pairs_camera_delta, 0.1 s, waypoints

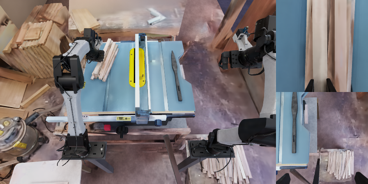R 397 -118 685, 1 6 100, 100 -2 -1, 95. L -242 -205 1034, 10 14 99, 98 15 -12, 19. Camera 834, -1 -53 -85

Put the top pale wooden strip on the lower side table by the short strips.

L: position x=+102 y=-15 z=-40 rotation rx=-5.8 ry=+5.7 rz=-11.7 grip=-19
